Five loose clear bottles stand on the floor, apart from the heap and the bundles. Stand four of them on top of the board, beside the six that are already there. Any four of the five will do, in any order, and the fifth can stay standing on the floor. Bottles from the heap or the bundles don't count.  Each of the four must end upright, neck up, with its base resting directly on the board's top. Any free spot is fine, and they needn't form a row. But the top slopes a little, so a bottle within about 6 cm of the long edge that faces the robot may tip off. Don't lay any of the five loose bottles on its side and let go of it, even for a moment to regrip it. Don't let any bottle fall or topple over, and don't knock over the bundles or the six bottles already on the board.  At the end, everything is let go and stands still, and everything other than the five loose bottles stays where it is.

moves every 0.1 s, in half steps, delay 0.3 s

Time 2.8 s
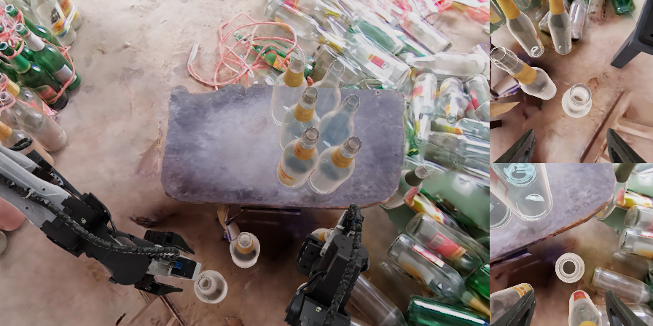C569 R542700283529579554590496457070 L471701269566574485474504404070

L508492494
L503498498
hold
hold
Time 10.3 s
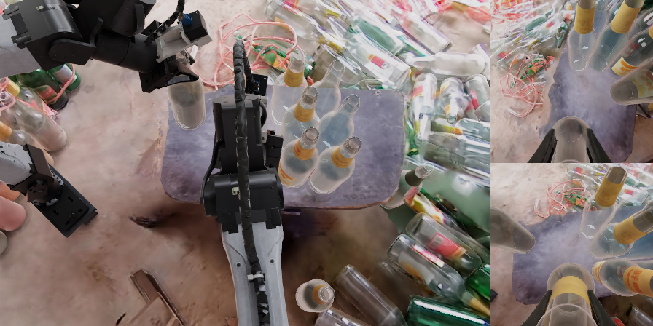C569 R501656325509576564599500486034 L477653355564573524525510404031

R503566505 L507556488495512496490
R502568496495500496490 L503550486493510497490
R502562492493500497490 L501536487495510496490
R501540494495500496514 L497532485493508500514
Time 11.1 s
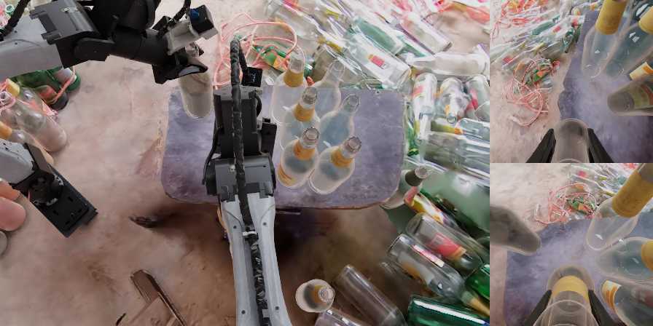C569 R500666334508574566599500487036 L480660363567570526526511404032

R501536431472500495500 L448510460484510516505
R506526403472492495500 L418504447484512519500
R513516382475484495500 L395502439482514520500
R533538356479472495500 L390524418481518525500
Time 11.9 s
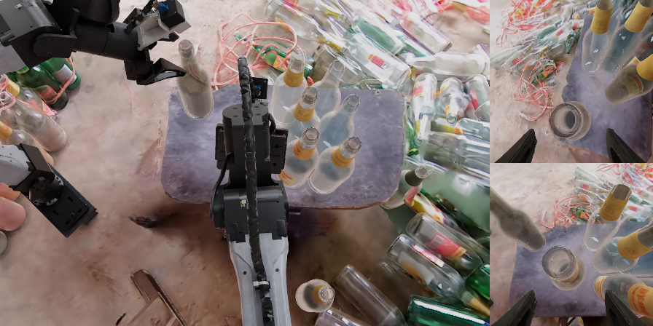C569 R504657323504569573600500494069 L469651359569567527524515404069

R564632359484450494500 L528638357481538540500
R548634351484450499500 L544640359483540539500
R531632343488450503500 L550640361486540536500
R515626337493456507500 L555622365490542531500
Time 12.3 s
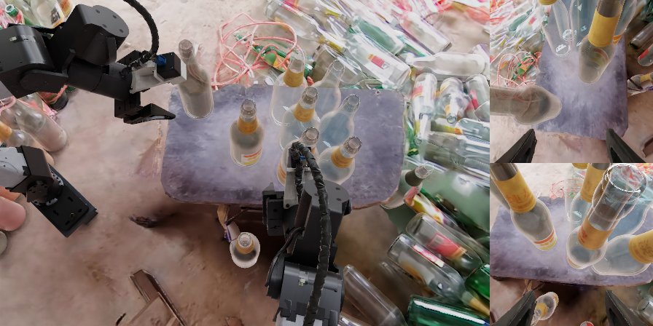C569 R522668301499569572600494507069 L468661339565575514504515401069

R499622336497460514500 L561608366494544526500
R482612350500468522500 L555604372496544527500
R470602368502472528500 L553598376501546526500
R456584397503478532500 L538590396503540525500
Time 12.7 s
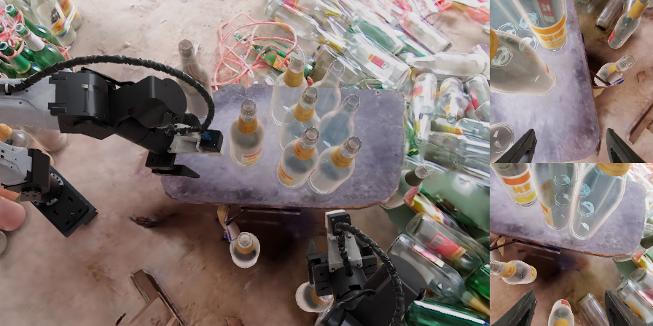C569 R539683279497569572598487517069 L480679317555583496477511403069

R447566420505482535500 L523584414503536525500
R441546449503486532500 L496566445500524524500
R440534466500492532500 L479550466495516525500
R439520481499494530500 L464540483495510525500
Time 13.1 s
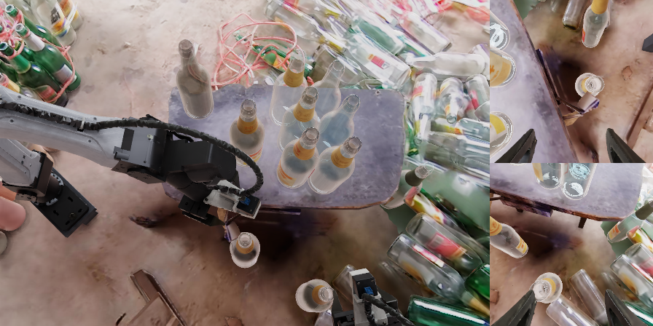C569 R549694259496568573597485520069 L493691297547587486456510411069

R438518487498496533500 L460536488495508525500
R433518490498498536500 L454540490495506525500
R433516490499498537500 L453542491496506527500
R433516490497500538500 L451544492496508527500
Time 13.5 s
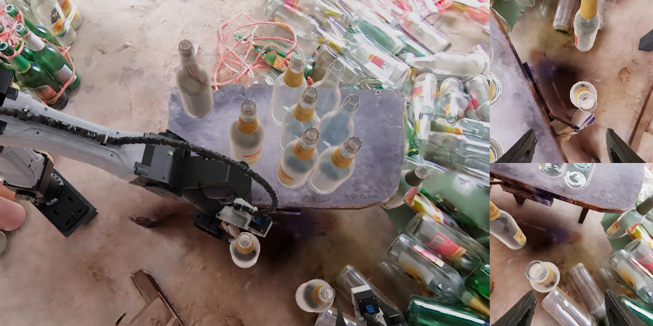C569 R551697255495567574596482523069 L498693293546587484451510413069

R434516492498500540500 L451544492496508527500
R437516493497500538500 L454540493497506524500
R443516491497500534500 L461532496498504521500
R454510493496500527500 L467522498499502516500
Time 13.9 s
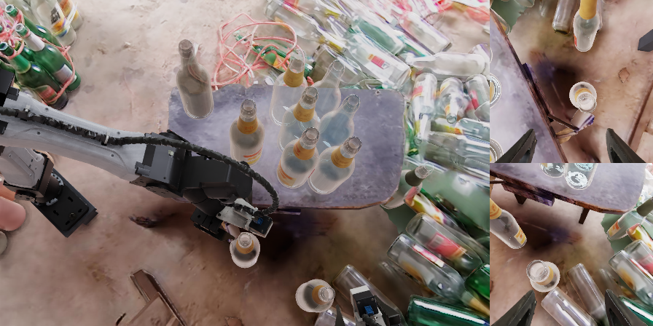C569 R550697255494567574595482524069 L497694292545588483450509414069

R469504494497500517500 L476518500500502510500
R481502496498500511500 L484512501500500507500
R489502498499500506500 L494504502
R494500499
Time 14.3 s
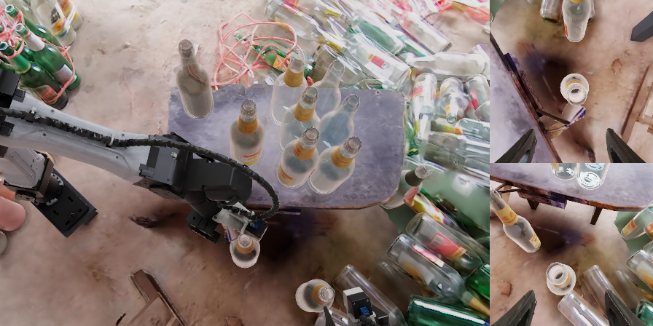C569 R545699254486566574597493524069 L493697291538591481448504415069

L506498501
L506496501
L506496501
L506496501
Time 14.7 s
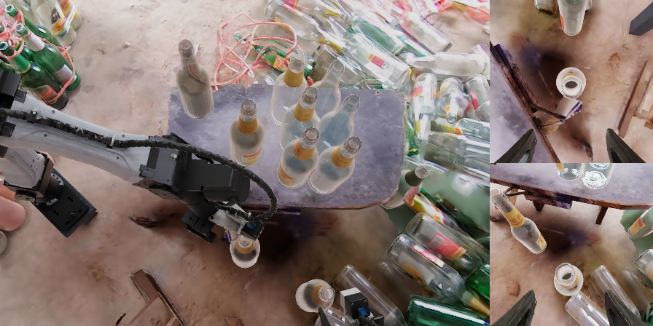C569 R542699254483566573597498524069 L491699291535592481447502415069

L506496501
L506496501
L506496501
L506496501
R503512508501502497500 L506496501
R503526515501504494500 L504496499
R501550526502504492495 L504496499
R502566538502504492495 L504496499
R504574541500504493494 L506496501
R509576542499504491500 L504498499
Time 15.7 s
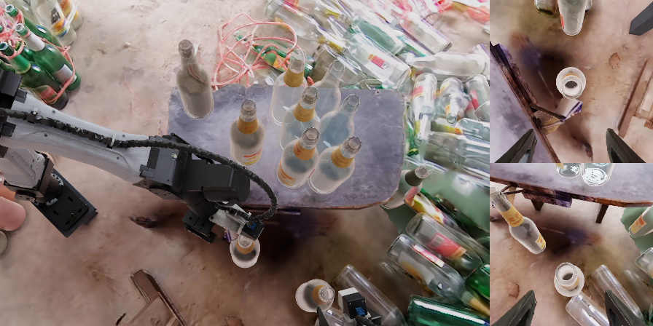C569 R541702254484566573597498523068 L491699291535592481447502415069

R514562534499504491500
R516550528498504489500
R519536521498504489494 L520506494501498494500
R515528514496502491494 L537512487500498490500
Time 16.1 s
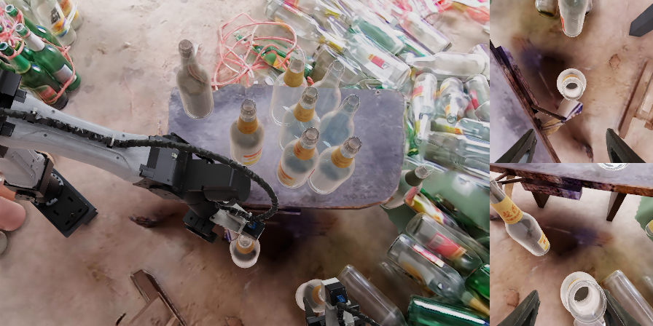C569 R536714259481566573597501525062 L492698291535592481447502415069

R511522509495502493500 L555542477500496490493
R508518504495502496500 L562568470502496492493
R506514501495502496474 L554578473502496496493
R504512499495502496474 L541574479
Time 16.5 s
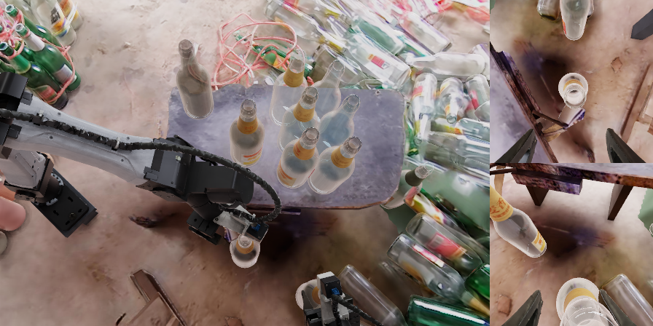C569 R536719262482566573597500524057 L495700290537591481448504415068

R502512499493500497471 L531548486501496494495
R501512497492500498482 L526530489501498494500
R501512497493500497483 L520516491
R502510499493500497484 L514512493
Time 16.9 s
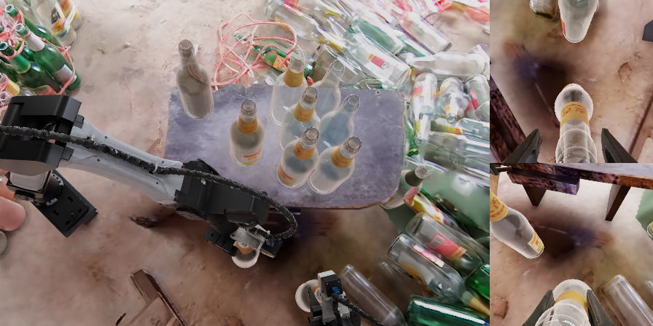C569 R537719263483566574597499524033 L501714286536591482448504415059

R503494498493500497484 L507508495500498500473
R506478498494500499490 L502506496500498500473
R509442499493502500490 L501504497500498500471
R513408508 L498504501501498502484
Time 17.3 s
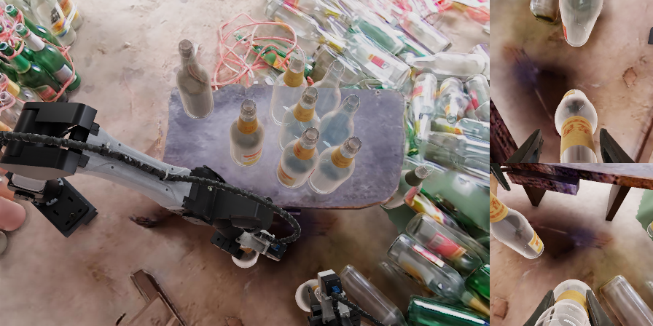C569 R537719263483566573597499524032 L503717285538591482448505415050

R526362524503502498490 L503498501501498497485
R528336534506504498490 L509490499499498496486
R532326543508506502490 L511466495499496496486
R534326549507506503490 L515440490499496496490
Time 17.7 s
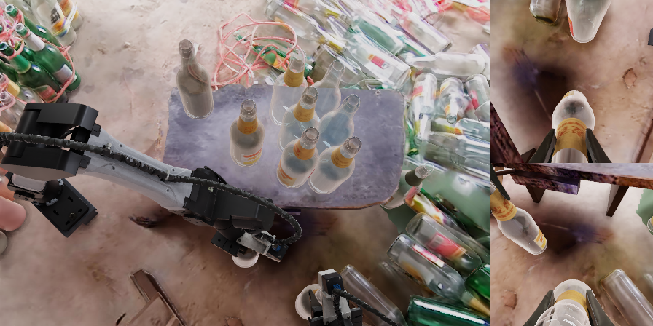C569 R537713262484570569597500523032 L504717285538591482448505415030

R543340563506506505490 L519406475499496496490
R553350573506506505490 L529374461498496494490
R559360583508506504490 L533340449497492492490
R563364588509508503490 L529318446495488493490
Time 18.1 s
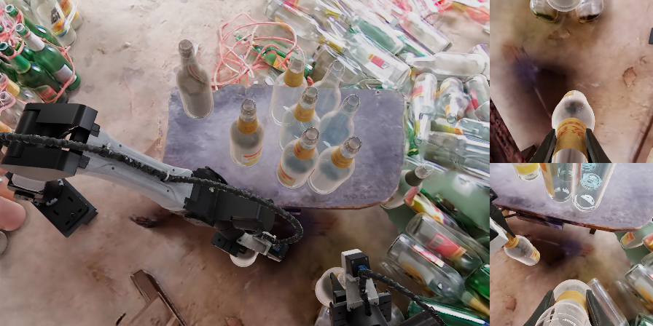C569 R544688269488569571598496521032 L504716285536592484449505414030

R558378584510506500490 L506296452495482493490
R554390582512504499490 L483286461497478495490
R540422562512502499490 L449294475499476498490
R528444544513500501490 L424298482500476500490
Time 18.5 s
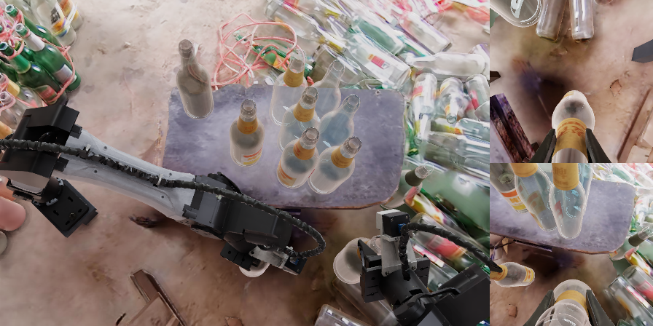C569 R553670281487569571598499519032 L510698276538591484451505413030

R517458525513500498490 L413318497500476500490
R510458518514498495490 L411336505503478501490
R510452518516498491490 L430388514501484502490
R511448519518498490490 L451432517502492503490
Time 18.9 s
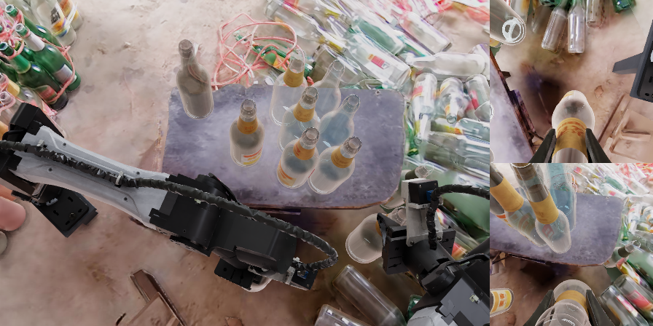C569 R559664289486569571598502517032 L507672268539591487458505409030

R512448518518498490490 L466460518
R511448519518498490490 L479462512
R510452518516498491490 L491458508499496491490
R507462514514496493490 L497454507497496488490
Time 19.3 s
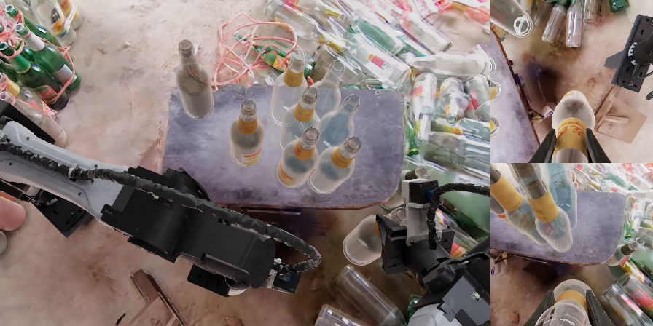C569 R558664289485570570599504517032 L499661267536593490463504407030

R502474511511496495490 L499454506497498488490
R499484506508498497490 L499454506497498488490
R499492503 L499456506497498488490
R500494500 L496462505498498489490
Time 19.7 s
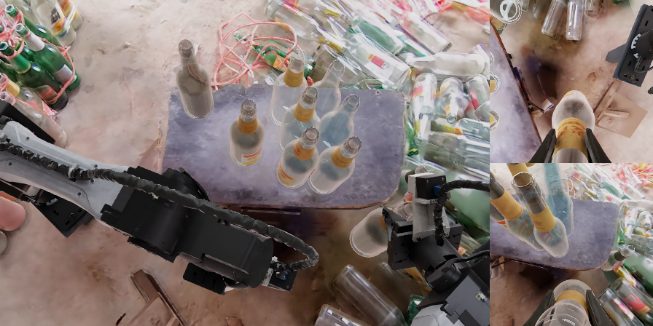C569 R560659291487567573599500517032 L497661268533594491463504407030

L496470505497498492490
L498482501
hold
L502508499
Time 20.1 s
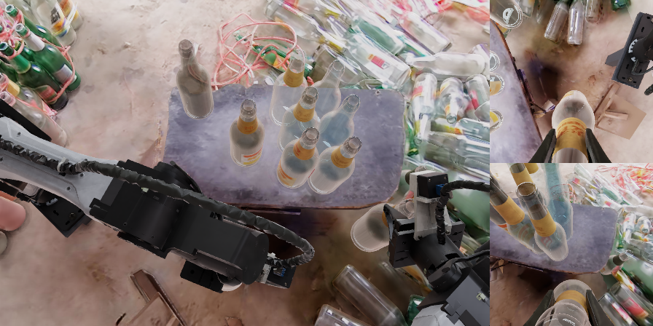C569 R560658292487565575598499518032 L497657268537592491464505407030

L502510499
R499504498 L502508499
R500504500 L502508499
R499504498 L502508499
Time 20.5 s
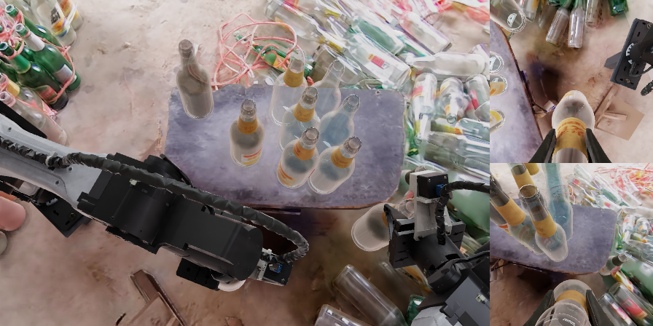C569 R560658292487565575598498518032 L497654268539592490465505407030

R499506498 L502508499
R499504498 L502508499
R499504498 L502508499
R499504498 L502508499
R511500512497504499490 L496508515
R521496527496508498490 L488506532502500506490
R536484560498510497490 L474492561
R552476593497510495490 L462466586498498504490
R565476627501510494490 L448454616497496499490
R570484644504512495490 L440450631498496497490
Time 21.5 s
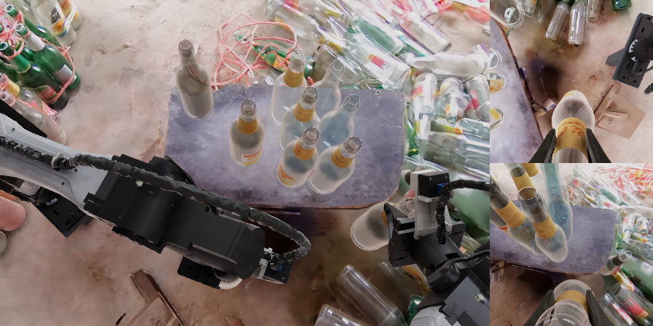C569 R560657293488564575599499517032 L496657270536593491465504406030

R561496645505512494490 L436466636501496497490
R553502641507512495490 L441484633502498499490
R544508620505510494490 L443500629503500501490
R541510603506510491490 L446508627504500502490
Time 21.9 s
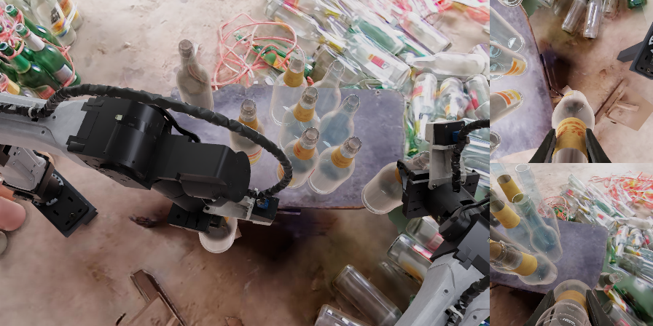C569 R567652312489563577599498516032 L491652290537593493472504404030

R534534567502508492490 L453508622502500499490
R528558541500508493490 L459504618502500496490
R525564522497506492490 L472508597502502492490
R520570515497506492490 L482510580500502490490
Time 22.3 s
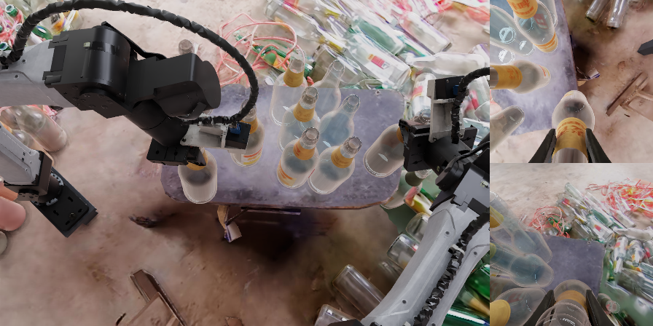C569 R570654329489561579599499515032 L482651314537593499481506402030

R518558512497506492490 L495522542499506488490
R519548514497506492490 L504530519498506489490
R519530514499506491514 L504536499497508492490
R517518515499504491510 L507536493497506492490
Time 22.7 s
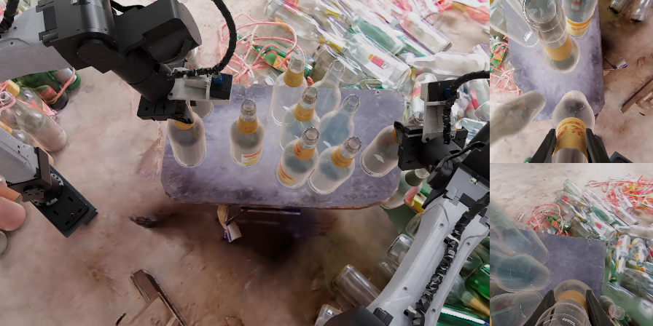C569 R570662330489561578599500514032 L476654333537593503487508401029

R515522511497504492532 L506528491497506492490
R508532504492504498523 L504524492497506492490
R501528484487502502516 L505524494496506498514
R497522468483502507500 L508524494496506501513
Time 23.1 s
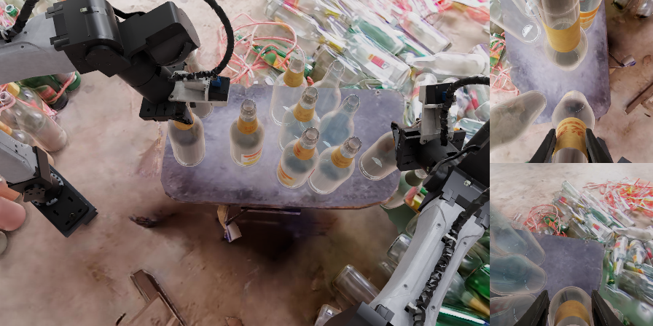C569 R572663332491559580599497514048 L475661335538593503487508401029

R501496438483500507500 L505524494495504503534
R502468414486498505500 L495528493494504509524
R512450407488500501500 L479514490493504512516
R512446412487502499500 L465502488492504513500
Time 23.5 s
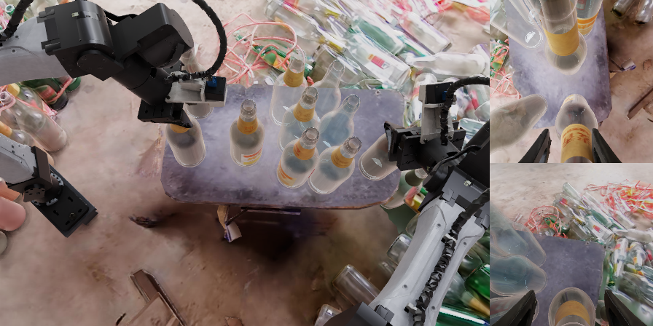C569 R571663331489559580599498515068 L476660334542591503487510401047

R514474435477504499500 L440480483492506513500
R515508451466506499500 L423458480492506510500
R508526473469506504500 L413448480492506506500
R505542487471504508500 L412452481489508505500
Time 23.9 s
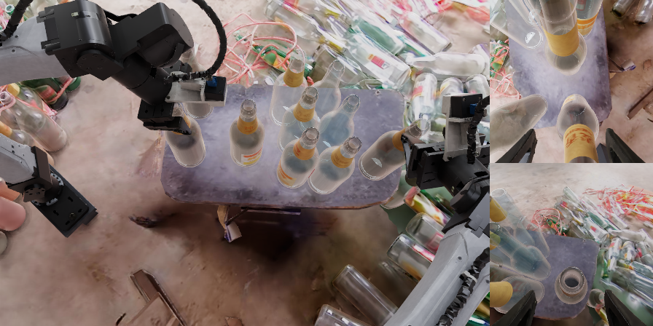C569 R573649320490557581599495515068 L475660334542591503486509401068

R509566492471506510500 L422468488483508507500
R513574494472506509500 L432480493478506507500
R516572491474506508500 L455496494482506512500
R518568490476506507500 L471504493489506515500
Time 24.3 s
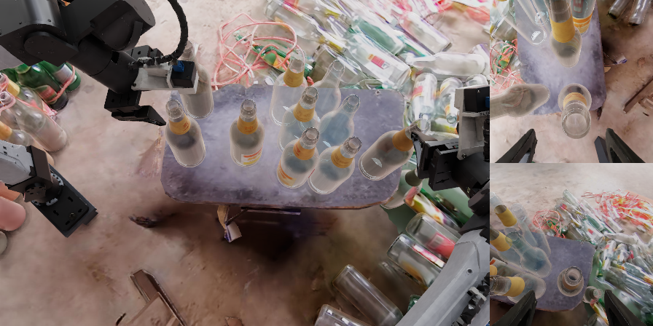C569 R572640317491558581598492516068 L466650334545589504487511401068

R517568493477506506500 L482510488490506514500
R517566493477506506500 L488518489490506514500
R515558494481506504500 L489526491490504514500
R513540494484506501500 L490524490490504514500
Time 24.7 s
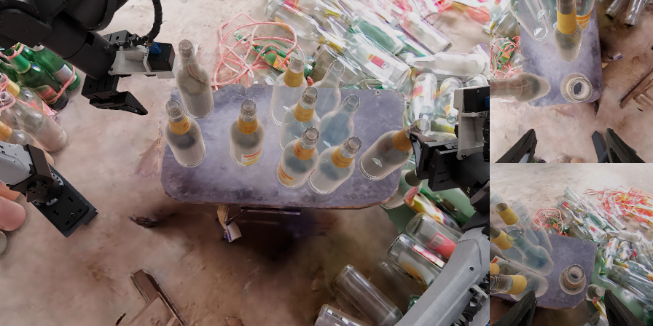C569 R572641317490560579599495516068 L460644336546589501488508401068

R505516494492504498500 L492524491490504514500
R502502496 L492524491490504514500
R502496499 L494520492491504511500
R500494500 L495510493495502506500
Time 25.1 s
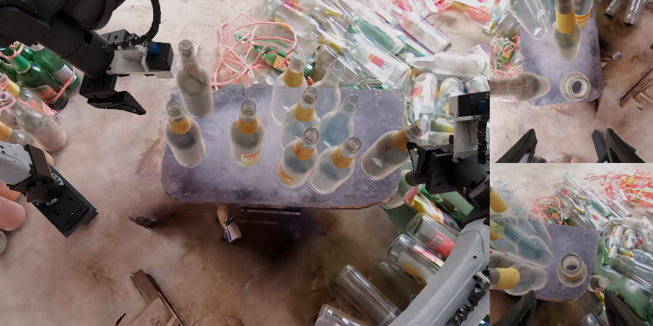C569 R574649316490567574599499514068 L459644336545589501487507401068

R499494503 L495502496
R498494501
R498494501
R498494501
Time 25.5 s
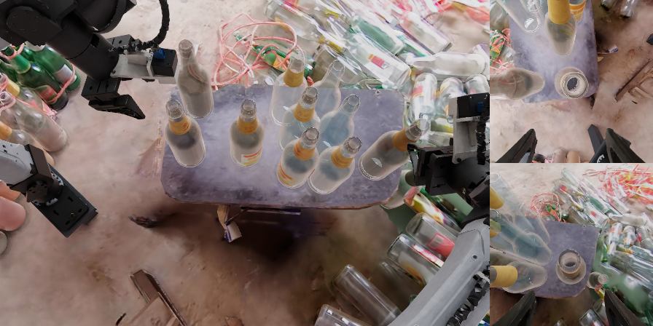C569 R574650315491568573599498514068 L459646335541591497485503401068

R498494501
R498494501
R500494500
R500494500
R499494503
R498496501
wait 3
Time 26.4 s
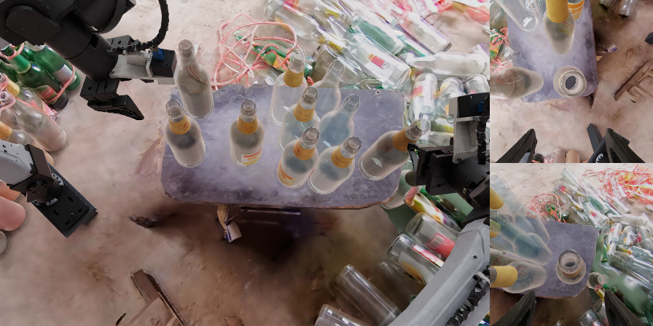C569 R574650315491568573599498514068 L458646335540592496485502401068

hold
hold
hold
hold
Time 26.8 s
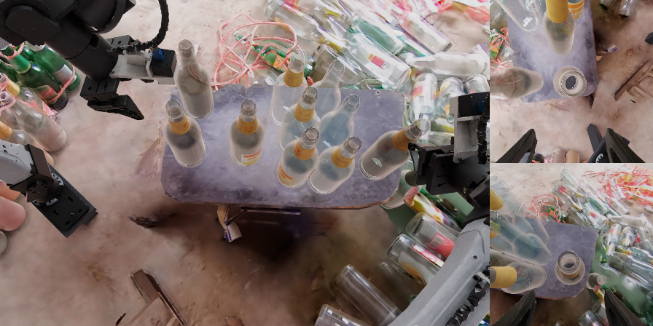C569 R574649316492567573599498514068 L458646335540592496485503401068

done
